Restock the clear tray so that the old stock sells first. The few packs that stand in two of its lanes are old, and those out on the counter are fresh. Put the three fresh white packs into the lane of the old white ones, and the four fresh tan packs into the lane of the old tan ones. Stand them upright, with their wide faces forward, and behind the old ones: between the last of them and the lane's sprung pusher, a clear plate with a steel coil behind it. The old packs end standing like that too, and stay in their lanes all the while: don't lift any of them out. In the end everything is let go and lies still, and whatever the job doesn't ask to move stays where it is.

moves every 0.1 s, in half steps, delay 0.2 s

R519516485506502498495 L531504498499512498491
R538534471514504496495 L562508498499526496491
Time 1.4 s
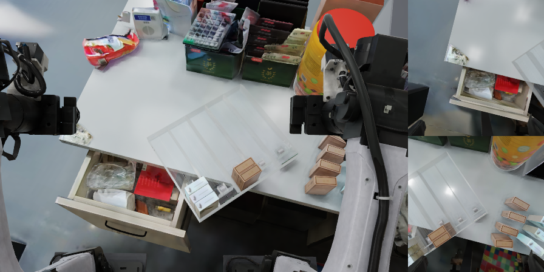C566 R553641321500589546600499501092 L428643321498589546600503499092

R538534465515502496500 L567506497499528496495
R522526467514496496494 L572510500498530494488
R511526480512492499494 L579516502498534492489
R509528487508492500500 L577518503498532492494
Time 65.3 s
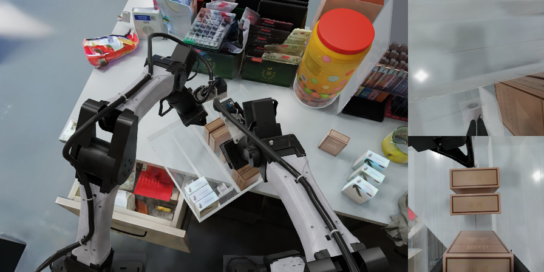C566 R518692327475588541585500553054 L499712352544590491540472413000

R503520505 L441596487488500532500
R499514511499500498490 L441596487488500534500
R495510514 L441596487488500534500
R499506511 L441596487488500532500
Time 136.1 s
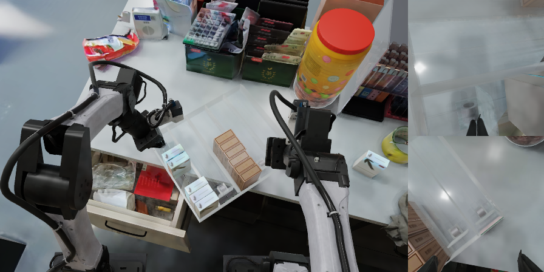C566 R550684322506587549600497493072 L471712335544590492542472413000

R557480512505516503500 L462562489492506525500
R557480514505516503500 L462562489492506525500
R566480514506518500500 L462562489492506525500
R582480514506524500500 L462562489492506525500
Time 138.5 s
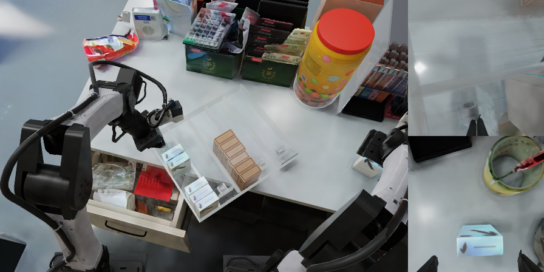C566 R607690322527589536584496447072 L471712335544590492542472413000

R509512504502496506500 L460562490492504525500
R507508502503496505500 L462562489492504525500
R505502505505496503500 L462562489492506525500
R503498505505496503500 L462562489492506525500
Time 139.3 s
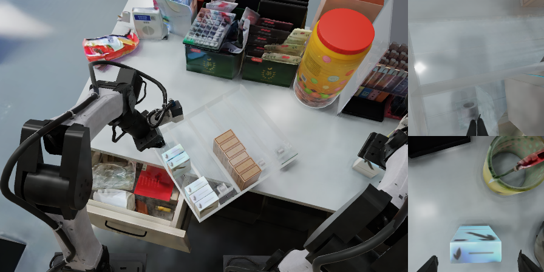C566 R609693321525590535585496448072 L471712335544590492542472413000

R501500504503498505500 L462562489492506525500
R501498504503498503500 L462562489493506527500
R501498504 L462562489492504525500
R501498504 L462562489492504525500
R501498504 L462562489492506525500
R501498504 L462562489492506525500
R501498504 L462562489492506525500
R501498504 L462562489492506525500
R501496504 L462562489492504525500
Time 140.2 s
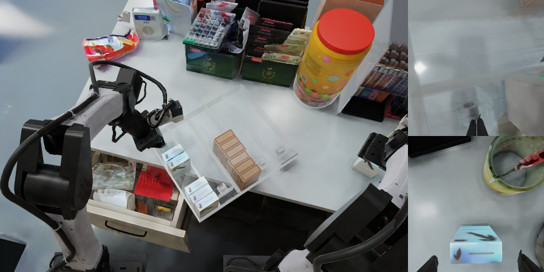C566 R609694321525590535585497448072 L471712335544590492542472413000

R501496504 L462562489492504525500
R503494503 L462562489492506525500
R502494501 L460562490493504527500
R502494501 L462562489492504525500
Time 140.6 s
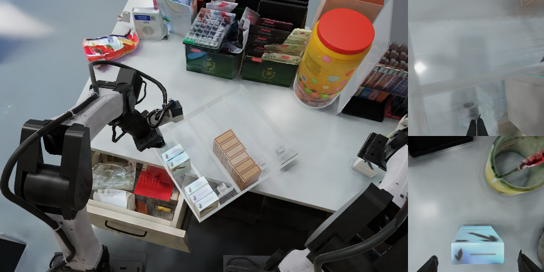C566 R608694322524590536586498449072 L471712335544590492542472413000

R502494501 L462562489492504525500
R502494501 L462562489492506525500
R502494501 L462562489492506525500
R502494501 L460562490493504527500
R502494501 L462562489492504525500
R502496501 L462562489492506525500
L462562489492506525500
L462562489492504525500
L462562489492504525500
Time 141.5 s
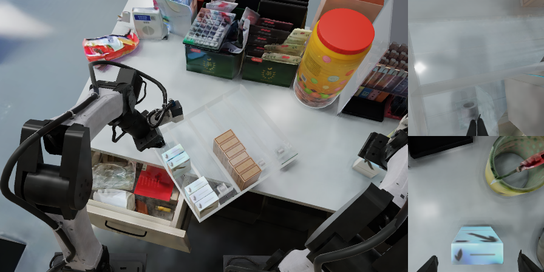C566 R609693322524590536586498449072 L471712335544590492542472413000

R500510500501498502500 L462562489492506525500
R500522500499498502500 L462562489492504525500
R500522500 L462562489492504525500
R498528499497498503500 L462562489493504527500
R495528497 L462562489492506525500
R495532497497500505500 L460562490492504525500
R492530494497500505500 L462562489492504525500
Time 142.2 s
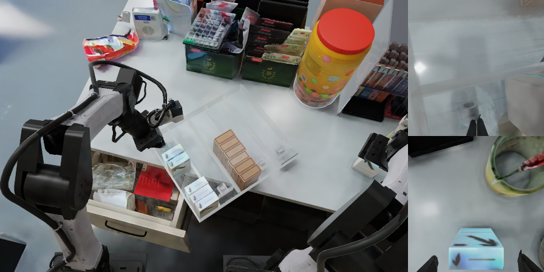C566 R609695322523590536586499449072 L471712335544590492542472413000

R490532492495500505500 L462562489492504525500
R489534490495500505500 L462562489492506525500
R489538490495500505500 L462562489492506525500
R489540490493500506500 L462562489492504525500
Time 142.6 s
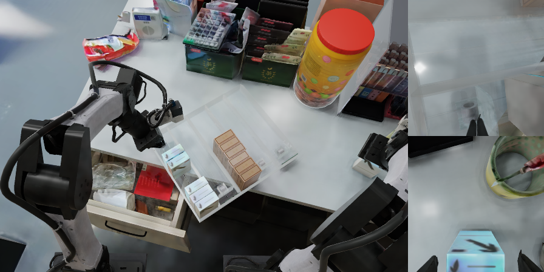C566 R610697323522590536586499450072 L471712335544590492542472413000

R487534489495500505500 L462562489492504525500
R489526490495500505500 L460562490492504525500
R489522490 L462562489492506525500
R489520490 L462562489492506525500
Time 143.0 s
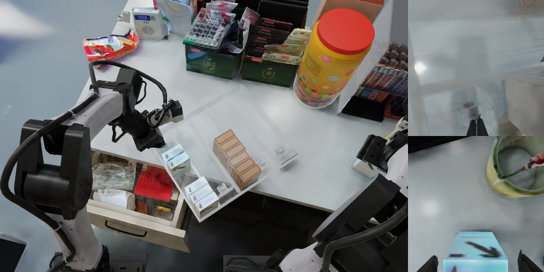C566 R610699323521591535586499450072 L471712335544590492542472413000

R489520490 L462562489492504525500
R489520490 L462562489492504525500
R489518490 L462562489492504525500
R489520490 L462562489492504525500
R489518490 L462562489492506525500
R489520490 L462562489492504525500
R489518490 L462562489493504527500
R489520490 L462562489492506525500
R489518490 L460562490492504525500
R489518490 L462562489492504525500
R489518490 L462562489492506525500
R489518490 L462562489492506525500
R489518490 L462562489492504525500
R490518492 L462562489492504525500
R495512495 L462562489492504525500
R498508499 L462562489493506527500
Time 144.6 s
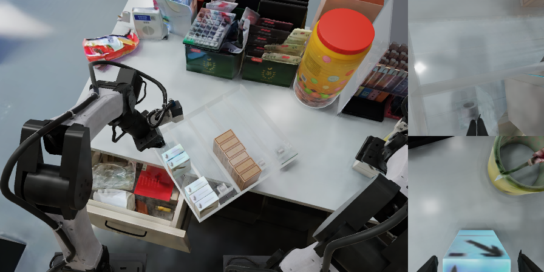C566 R609700322520592535586500450072 L471712335544590492542472413000

R498506499 L460562490492504525500
R498506499 L460562490492504525500
R498504499 L462562489492506525500
R498504499 L462562489492506525500
R498504499 L462562489492504525500
R498504499500500500469 L462562489492504525500
R498504499500500500470 L462562489492506525500
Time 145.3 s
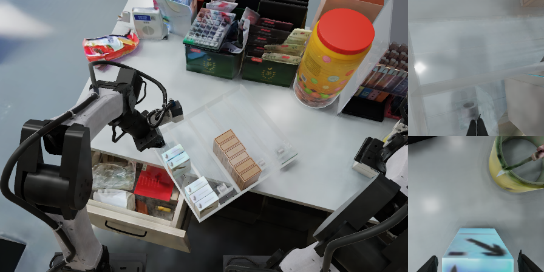C566 R609701322520592534586500450072 L471712335544590492542472413000

R500502500500500500486 L462562489492504525500
R500502500500500500489 L462562489492504525500
R500502500500500500490 L462562489492506525500
R500502500500500500490 L462562489492506525500
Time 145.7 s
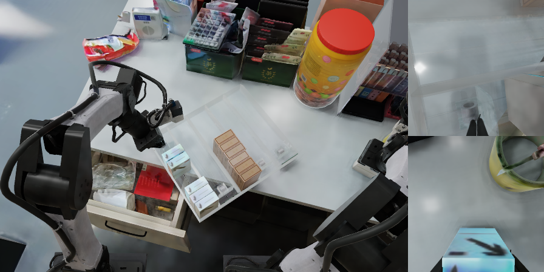C566 R608701322520592534586500450053 L471712335544590492542472413000

R510456508506502492490 L462562489493504527500
R519412516511502487490 L462562489492504525500
R505370511511504487490 L462562489492504525500
R494334508512506484490 L462562489492504525500
R468352504512500484490 L462562489492504525500
R451388502511496487490 L462562489492504525500
R433424497507492494490 L462562489492506525500
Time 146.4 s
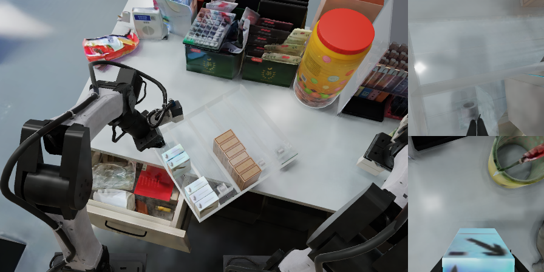C566 R606688320519592534586500449053 L471712335544590492542472413000

R454446500505496495490 L462562489493504527500
R450454497505492495490 L462562489492504525500
R436460492503484497490 L462562489492506525500
R418460488503478497490 L462562489492504525500
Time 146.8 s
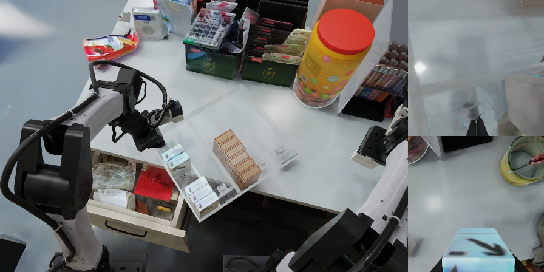C566 R597679319518591536589500454053 L471712335544590492542472413000

R438468491505482497490 L462562489492504525500
R434468494506478498490 L462562489492504525500
R424470493504476499490 L462562489492506525500
R407466493506470498490 L462562489492504525500
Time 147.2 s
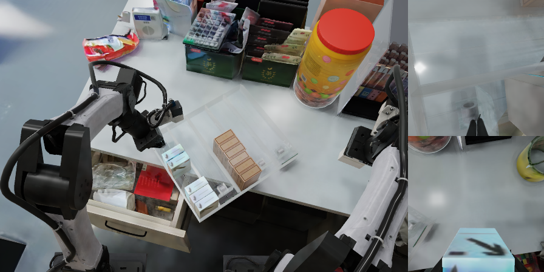C566 R588675318515591538592501462053 L471712335544590492542472413000

R433468497507478496490 L462562489492504525500
R434472492508478498490 L462562489492504525500
R425478489506478498490 L462562489492504525500
R410476486506474498490 L462562489492506525500
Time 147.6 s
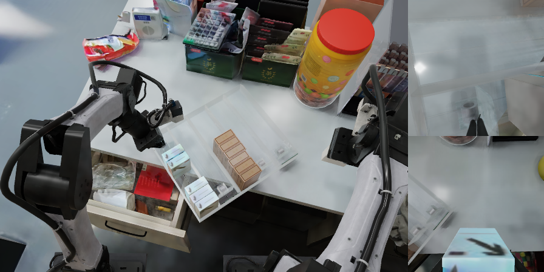C566 R576671317510591540597501474053 L471712335544590492542472413000

R408472489508472498490 L462562489492506525500
R408476487506474498490 L462562489492504525500
R412482486504476499490 L462562489492504525500
R413484485506478498490 L462562489492504525500
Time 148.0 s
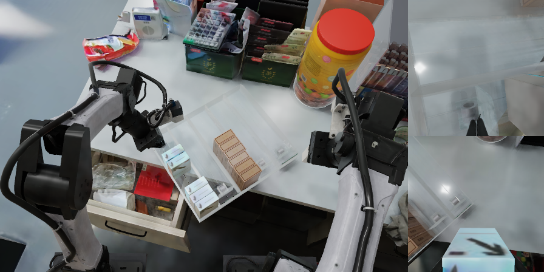C566 R562668316504590543599501490053 L471712335544590492542472413000

R416484487506478498490 L462562489492504525500
R416486487506480498490 L462562489492504525500
R418490488506480498490 L462562489492504525500
R421494490504482499490 L462562489492504525500
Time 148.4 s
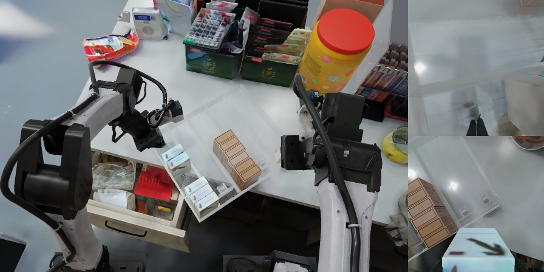C566 R544666315493589545599502511053 L471712335544590492542472413000

R422494494504482499490 L462562489492504525500
R451494496503492497490 L462562489492504525500
R452496498505492497490 L462562489492504525500
R442500499505488497490 L462562489492504525500
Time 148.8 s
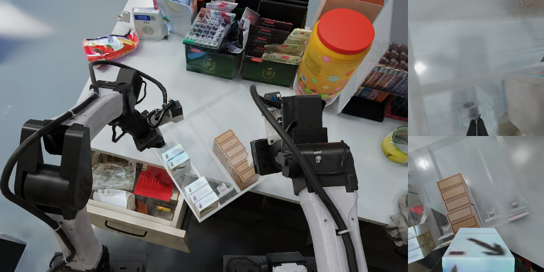C566 R531666314486589543597503525053 L471712335544590492542472413000

R425504497503484497490 L462562489492504525500
R450504497501492498490 L462562489492504525500
R450504499501492498490 L462562489492504525500
R442502499506488498490 L462562489492506525500
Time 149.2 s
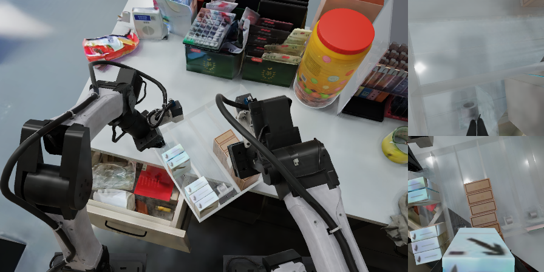C566 R520667313481589542593503537053 L471712335544590492542472413000

R422504496506482498490 L462562489492504525500
R447502495504490499490 L462562489492504525500
R450508497503494497490 L462562489492504525500
R442510499506494498490 L462562489492504525500
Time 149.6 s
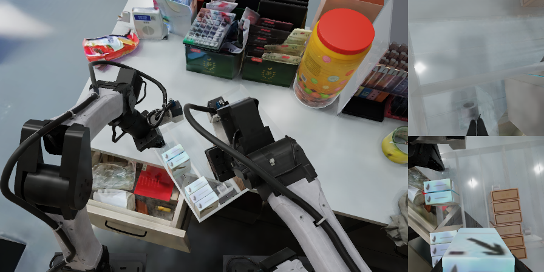C566 R508668312476588540588503548053 L471712335544590492542472413000

R426514494506490498490 L462562489492504525500
R451512496503496497490 L462562489492504525500
R464526495507500502490 L462562489492504525500
R465536495512502507490 L462562489492504525500
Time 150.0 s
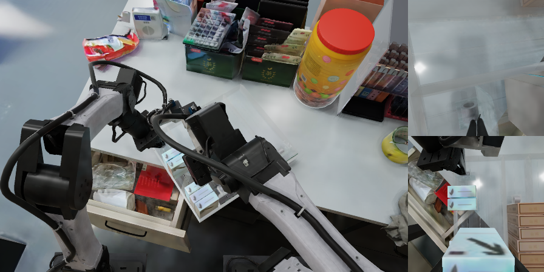C566 R497670311472588538583503556053 L471712335544590492542472413000

R477530490510504506490 L462562489492504525500
R494526491506506500490 L462562489492504525500
R501520502506508500490 L462562489492504525500
R503524503504506499490 L462562489492504525500
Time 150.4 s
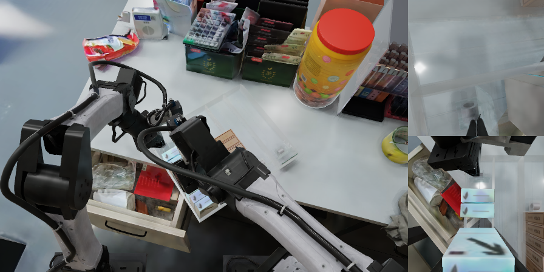C566 R490678310469587539581503558053 L471712335544590492542472413000

R502522501 L462562489492504525500
R502518501501504498490 L462562489492504525500
R502516501 L462562489492504525500
R501514504501504496490 L462562489492504525500
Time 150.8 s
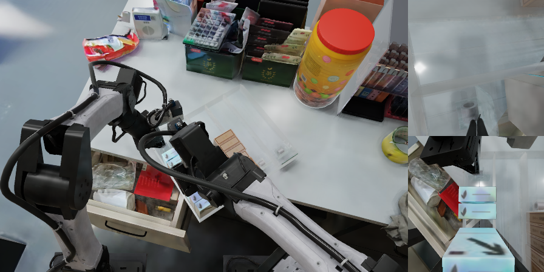C566 R490682310469587539582503557053 L471712335544590492542472413000

R501514504 L462562489492506525500
R501514504 L462562489492504525500
R501514502 L462562489492504525500
R501510502 L462562489492504525500
